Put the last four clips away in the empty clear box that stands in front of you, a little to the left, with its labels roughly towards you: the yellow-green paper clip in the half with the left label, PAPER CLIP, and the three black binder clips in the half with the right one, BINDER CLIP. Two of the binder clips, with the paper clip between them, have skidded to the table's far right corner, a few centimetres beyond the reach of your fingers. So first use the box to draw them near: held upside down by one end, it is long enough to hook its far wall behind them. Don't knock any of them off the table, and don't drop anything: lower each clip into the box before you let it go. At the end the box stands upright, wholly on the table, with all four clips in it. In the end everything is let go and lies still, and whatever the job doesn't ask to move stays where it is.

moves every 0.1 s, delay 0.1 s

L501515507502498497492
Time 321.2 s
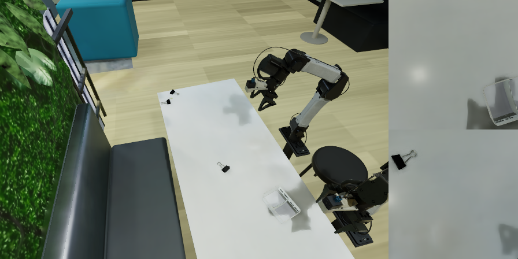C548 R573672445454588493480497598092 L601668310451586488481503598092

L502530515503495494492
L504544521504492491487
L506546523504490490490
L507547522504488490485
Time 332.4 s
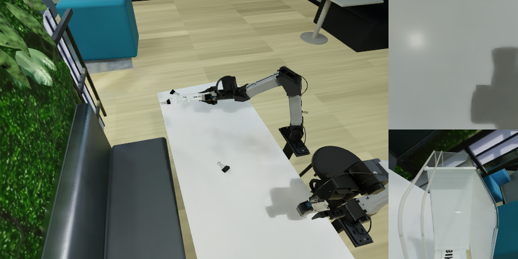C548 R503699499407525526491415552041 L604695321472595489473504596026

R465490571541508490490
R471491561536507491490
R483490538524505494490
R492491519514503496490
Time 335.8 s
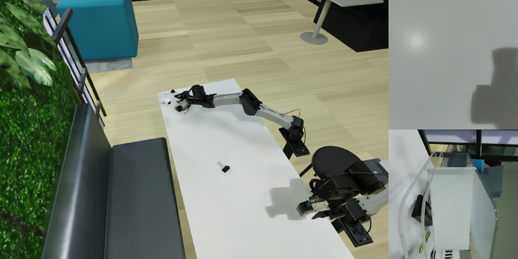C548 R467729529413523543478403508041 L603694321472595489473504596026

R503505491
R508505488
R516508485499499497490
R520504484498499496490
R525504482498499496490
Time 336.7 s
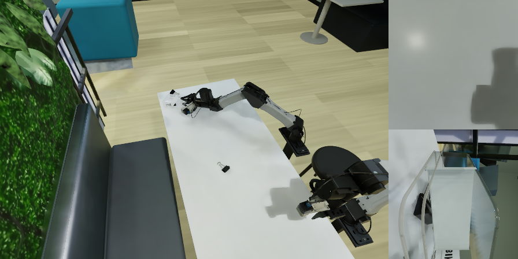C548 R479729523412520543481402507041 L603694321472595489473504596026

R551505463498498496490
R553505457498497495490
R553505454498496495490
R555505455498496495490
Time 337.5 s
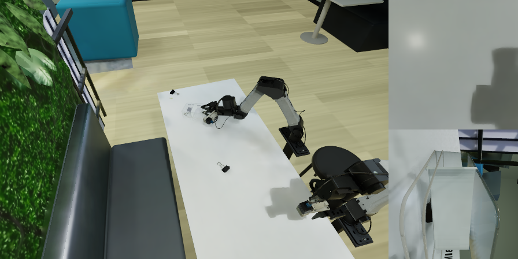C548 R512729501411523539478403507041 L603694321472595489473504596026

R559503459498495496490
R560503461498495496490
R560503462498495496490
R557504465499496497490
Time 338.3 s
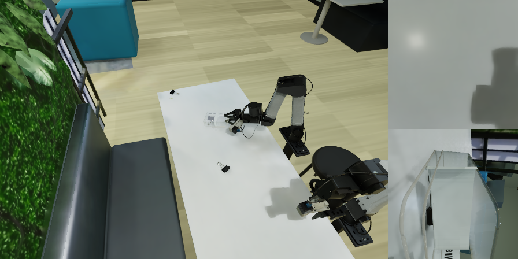C548 R547728481409527533474404507041 L603694321472595489473504596026

R514480488499497498490
R497468494500497501490
R484458497501497505490
R462453504502497508490
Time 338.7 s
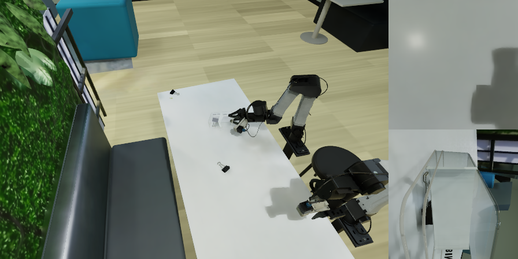C548 R549724480411532532469405508041 L603694321472595489473504596026

R450452508502496510490
R445463522502498508490
R447481533500500504490
R450493544500502501490
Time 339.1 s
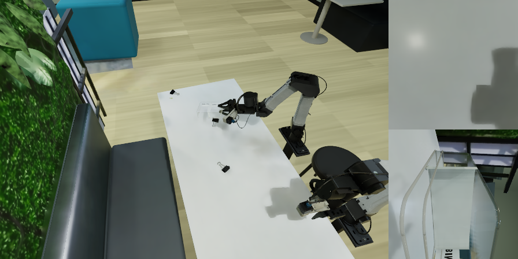C548 R531710485408522532479402506041 L603694321472595489473504596026

R451493551500504501490
R450491553500504501490
R450489553501504502490
R450489553501504502490
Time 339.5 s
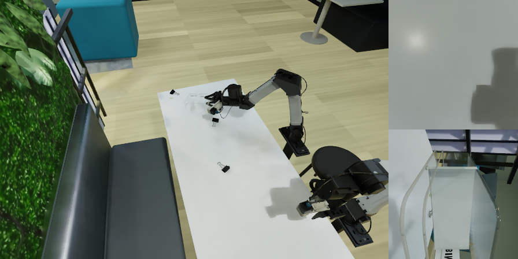C548 R513709504410522538479402508041 L603694321472595489473504596026

R451491554501504502490
R451491554501504502490
R451490555501505502490
R456491549501505502490
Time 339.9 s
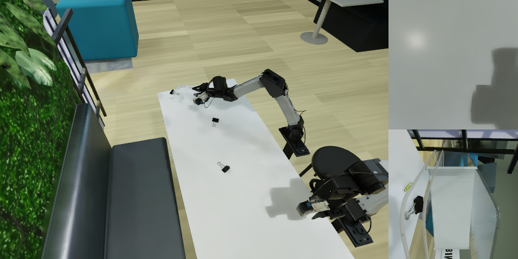C548 R494707523413521544481402508041 L603694321472595489473504596026

R461490544501504502490
R478493528500503501490
R492495515
R501497506
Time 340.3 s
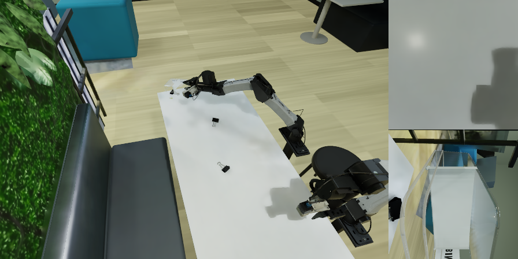C548 R482705535414520547481402509041 L603694321472595489473504596026

R501497503
R502500502
R502499503
R502500502
R502500502
R501500502
hold
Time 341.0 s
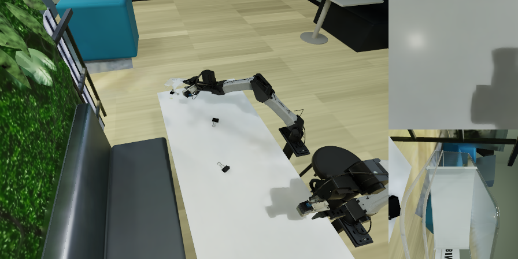C548 R482705536414520547482402509041 L603694321472595489473504596026

hold
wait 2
R499509512500502500490
R497518524500504499490
R497531537500506498490
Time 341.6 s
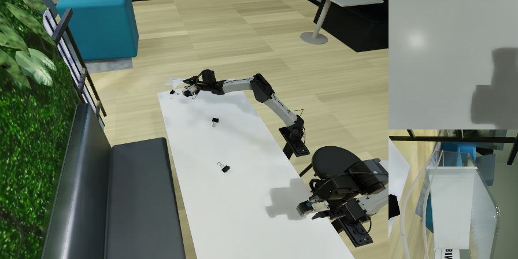C548 R481705538415519548483402509041 L603694321472595489473504596026

R498541544500507497490
R498542539500506497490
R498538532501505497490
R497529517501503498490
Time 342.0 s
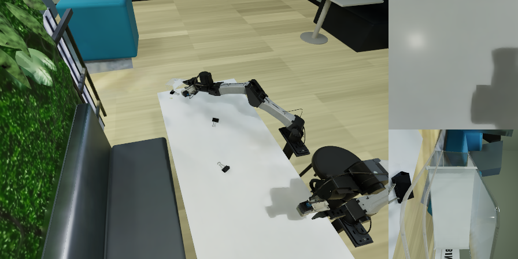C548 R481718552419523554481403511041 L603694321472595489473504596026

R497523507
R497521501
R497522499501499499490
R497515499
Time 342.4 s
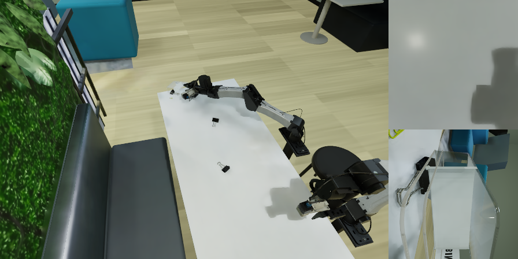C548 R482727556421524557479403513041 L603694321472595489473504596026

R497508498
R498505497
R498505497
R504505494
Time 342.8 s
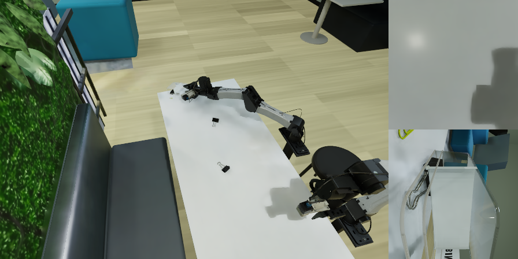C548 R481729556421524557480403512041 L603694321472595489473504596026

R509505491
R516505486
R520502484499499496490
R524503481499499496490
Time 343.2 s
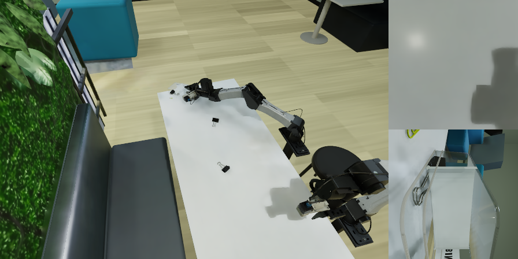C548 R484729555421521557482402511041 L603694321472595489473504596026

R528503479499499496490
R534503475499499496490
R539503472499499496490
R549503472499500496490
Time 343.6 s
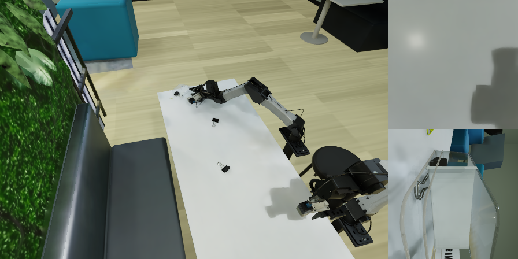C548 R493729549421521557482402511041 L603694321472595489473504596026

R557504474499501496490
R562503476499502496490
R565504479498503495490
R567503480498504495490
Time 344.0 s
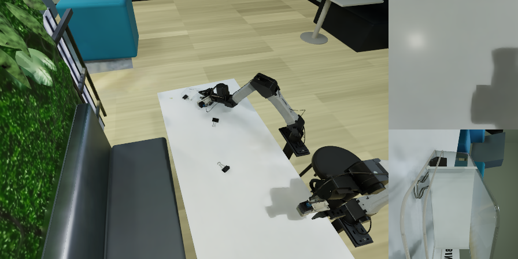C548 R510729540421522558482402511041 L603694321472595489473504596026

R568503479498504495490
R567504477498504496490
R567504475499504496490
R566504474499504496490
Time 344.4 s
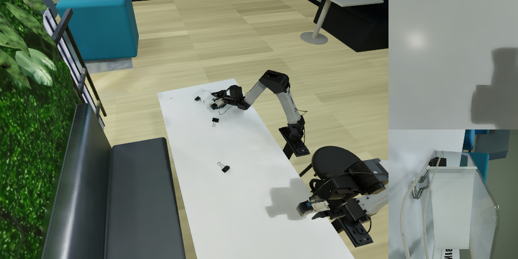C548 R531729533424524561480403513041 L603694321472595489473504596026

R566504472498504496490
R565504471498504496490
R565504470498504496490
R559504470498503496490
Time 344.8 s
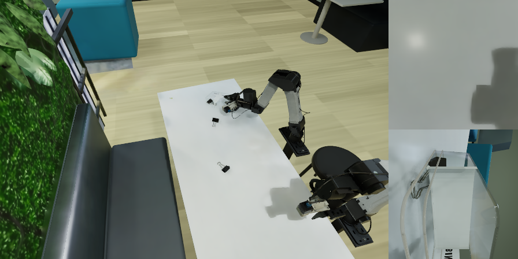C548 R552728525427525564480403515041 L603694321472595489473504596026

R554504471499503497490
R548504473499502497490
R544505474499502497490
R529492483
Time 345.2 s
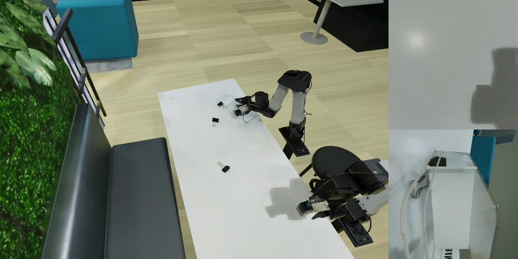C548 R568728517430527567479404517041 L603694321472595489473504596026

R514481491
R498468501501499500490
R487459509504498503490
R467452520506497507490
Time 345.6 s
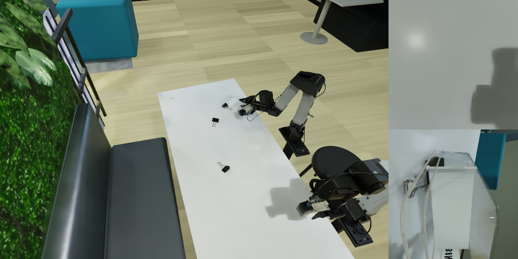C548 R572725516432532566475405521041 L603694321472595489473504596026

R454451526507496509490
R440463521505494507490
R432481512502492503490
R425491502500490501490
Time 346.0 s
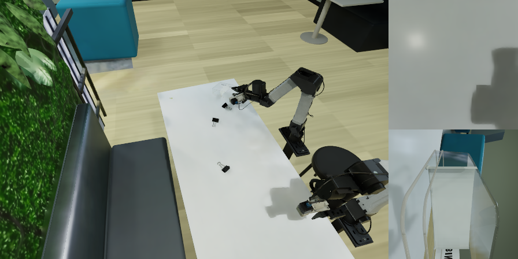C548 R556710526429522567482403514041 L603694321472595489473504596026

R423491500500491502490
R422489501501491503490
R422489501501492503490
R423490500501492502490
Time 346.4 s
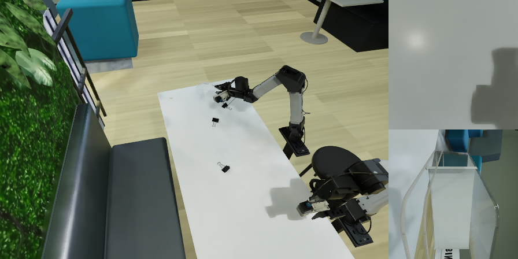C548 R529709528422522559482402512041 L603694321472595489473504596026

R423490499500492502490
R422489499501492502490
R421488499501491502490
R429489498501491502490
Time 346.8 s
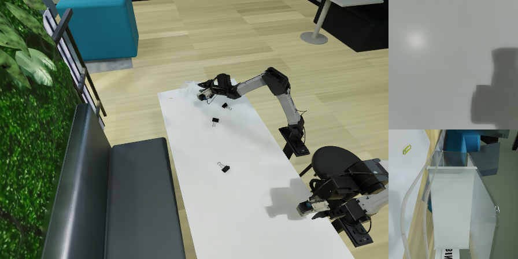C548 R499707532417522552481402510041 L603694321472595489473504596026

R436490496501492503490
R460493493501493502490
R480496490501495502490
R492498490500496501490
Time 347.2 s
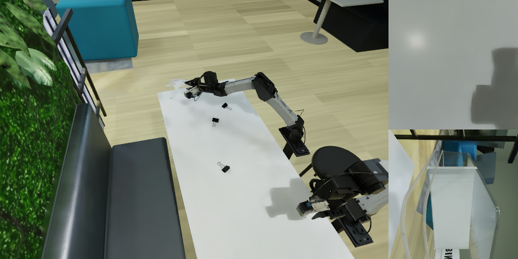C548 R485705533415520549482402509041 L603694321472595489473504596026

R494497491500496501490
R494497491500496500490
R494498491500496500490
R495499492
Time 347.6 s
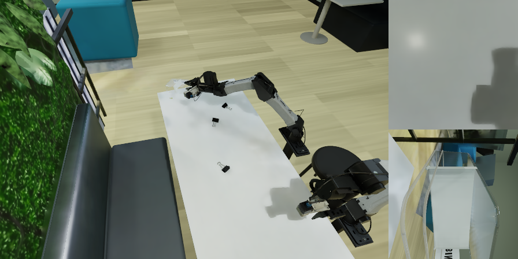C548 R484704533414520548482402509041 L603694321472595489473504596026

R496501493
R497502495
R499502498
hold
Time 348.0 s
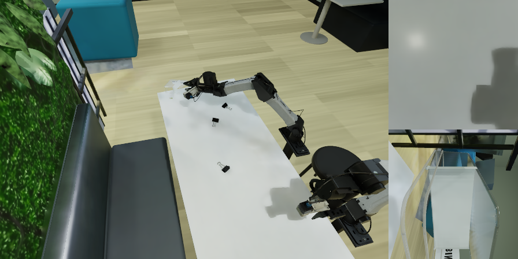C548 R483705531413520545482402509041 L603694321472595489473504596026

hold
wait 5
R497511507500502500490
R493522513501503499490
R490536520501504498490
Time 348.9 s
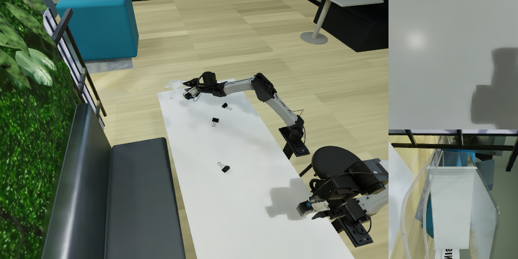C548 R482705531413519545482402508041 L603694321472595489473504596026

R490545524500505497490
R494541522500505497490
R498533517500505498490
R501523514501504499490
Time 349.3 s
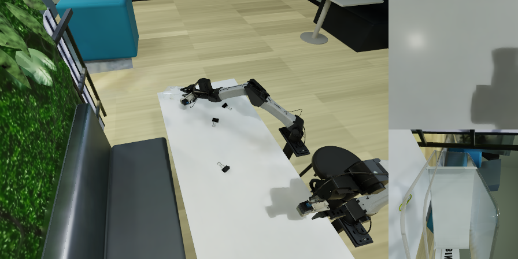C548 R477721534414523546479403509041 L603694321472595489473504596026

R503517512501504500490
R503516511501503501490
R504517511501503501490
R504513510501503500490
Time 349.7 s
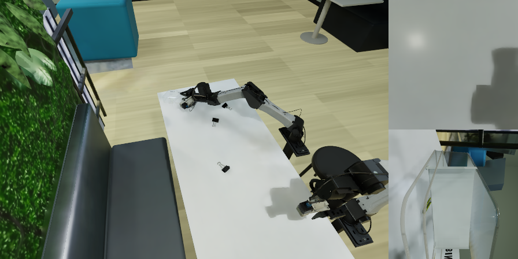C548 R476728535415524546478403509041 L603694321472595489473504596026

R505508510500503500490
R505507510500503499490
R505507510500503499490
R511507507500503499490
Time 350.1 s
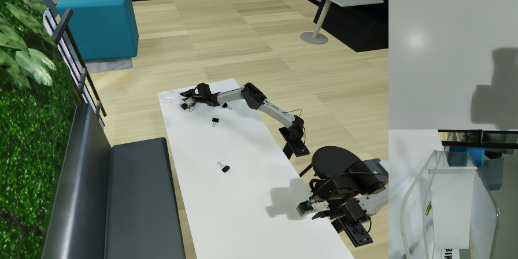C548 R476729535414523546479403509041 L603694321472595489473504596026

R516507504500503499490
R522508499500503498490
R526505496499502497490
R531505493498502496490
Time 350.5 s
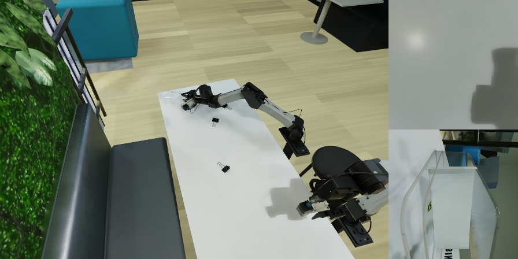C548 R479730534414520547481402507041 L603694321472595489473504596026

R534505491498502496490
R540505487498502496490
R544506484498502496490
R551506480498502495490
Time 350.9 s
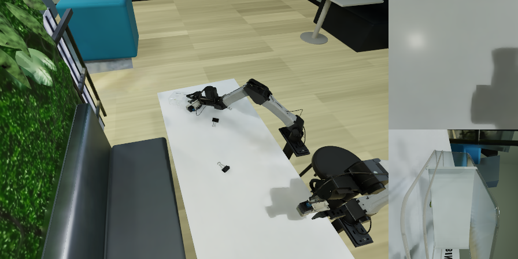C548 R488729530414520548481402508041 L603694321472595489473504596026

R555506477498502495490
R560507474498501495490
R561507473498501495490
R562507472498501495490
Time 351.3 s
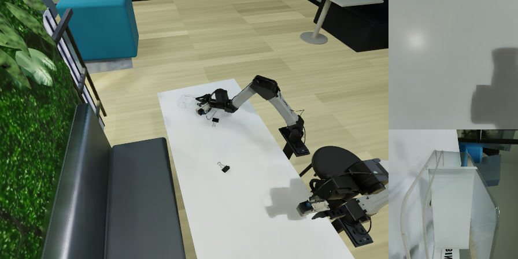C548 R504729522415521548480402508041 L603694321472595489473504596026

R563507471498501495490
R563507470498501495490
R563506470498501495490
R563506470498501495490
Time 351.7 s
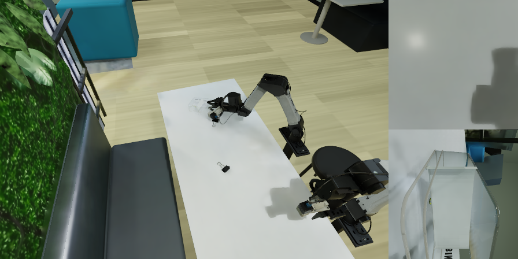C548 R523729513415523548479403509041 L603694321472595489473504596026

R564506470499501495490
R562506471499501495490
R560507472499501495490
R553507475499501496490
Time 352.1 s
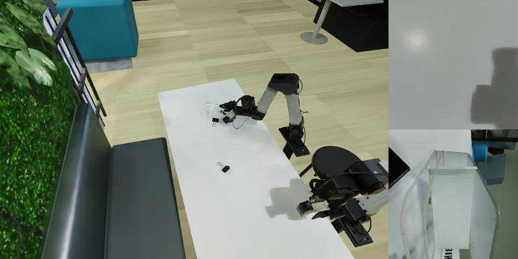C548 R541729503415525547477403510041 L603694321472595489473504596026

R548507478499501496490
R531494487499501496490
R517482494499501496490
R510468497
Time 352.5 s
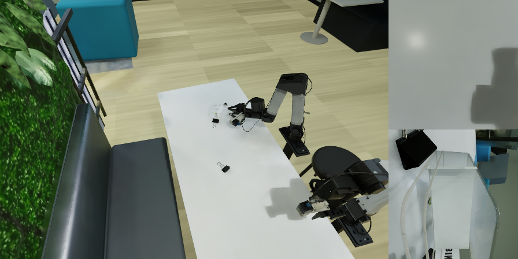C548 R552728498416528547475404511041 L603694321472595489473504596026

R507457497501500502490
R510442492503499506490
R514431487503498509490
R517432484503497510490
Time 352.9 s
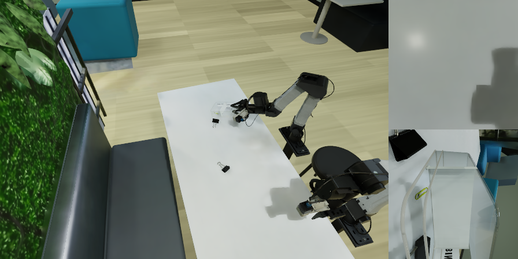C548 R556719495418534546469406514041 L603694321472595489473504596026

R515436483503497510490
R508458487502497508490
R502474491501497506490
R499488494500498503490
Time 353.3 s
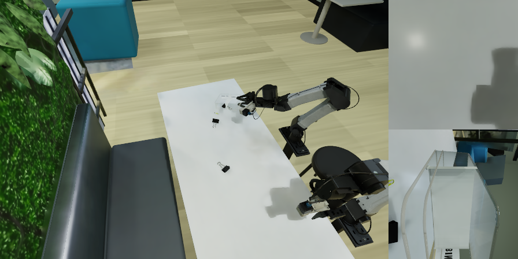C548 R561703492415527546475404511041 L603694321472595489473504596026

R499492495500498503490
R499489495500498504490
R499490496500498504490
R499490496500499504490
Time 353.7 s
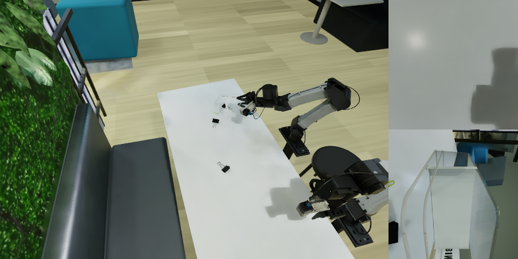C548 R561702492415527545475404511041 L603694321472595489473504596026

R499493497
R499496499
R500498500
hold
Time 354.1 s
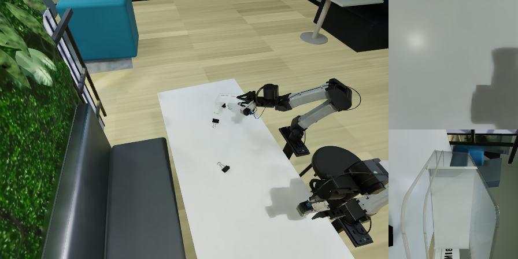C548 R561700491414525544477403511041 L603694321472595489473504596026

hold
hold
R496501496488502504490
R491503491476504508490
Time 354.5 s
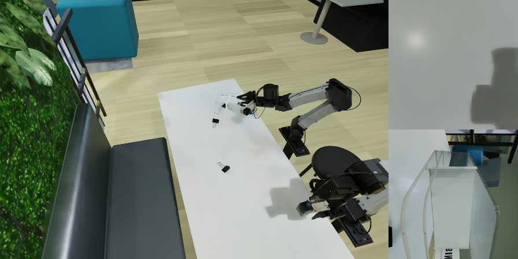C548 R561700490414525544478403512041 L603694321472595489473504596026

R484504486460507514490
R481509483449509516490
R480514481441511517490
R481514481437512518490
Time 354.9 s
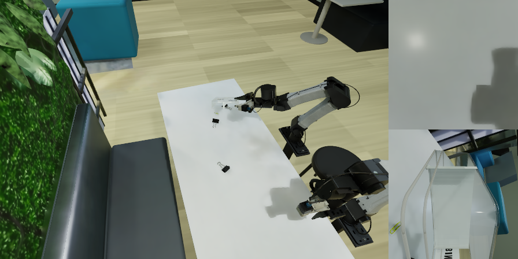C548 R555701485411527537493412546041 L603694321472595489473504596026

R482513481435514517490
R484511480434514517490
R485510477434515516490
R487511476434515514490
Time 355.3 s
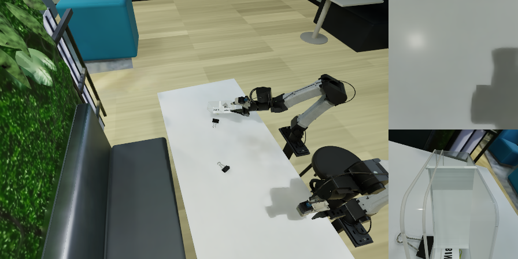C548 R550706477410532529513456589041 L603694321472595489473504596026

R488513475433515513490
R489512475433515512490
R491516474432515509490
R493520472432514507490
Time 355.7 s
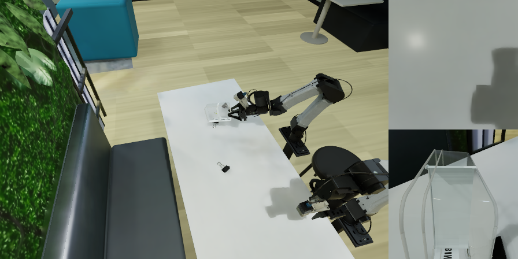C548 R545710465408534518528529592041 L603694321472595489473503596026

R496523470432514504490
R500528468432513502490
R504533468433512499490
R507538468435511497490
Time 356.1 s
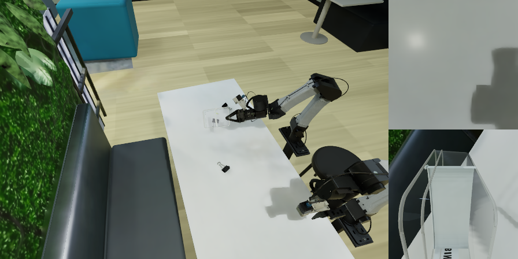C548 R542712452405532505530581550041 L603694321472595489473503596026

R508544476448509495490
R508546483460507494490
R509550492475505492490
R510551497486503492490
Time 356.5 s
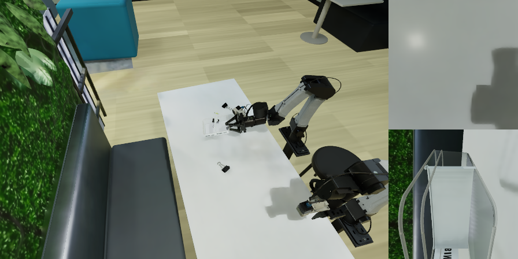C548 R541717444405530497529595510041 L603694321472595489473503596026

R510551499494501492490
R511551500498500492490
R511541500500500492490
R512530501501500492490
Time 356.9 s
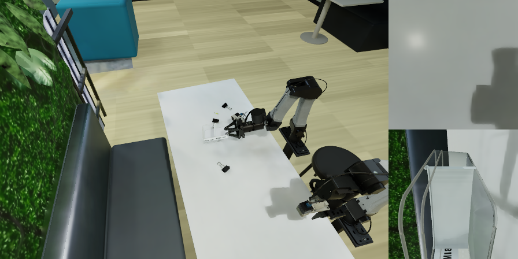C548 R541728443405531496531595500041 L603694321472595489473503596026

R509521502501500493490
R506519503501501494490
R505520504501502493514
R503520505502502493509
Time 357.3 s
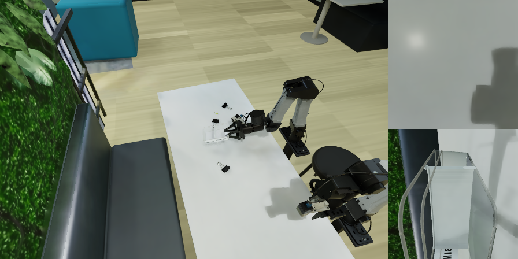C548 R542730443406533496533594500042 L603694321472595489473503596026

R501518505502502494530
R500517506502503494522
R502517507502503491518
R504516506502503489508
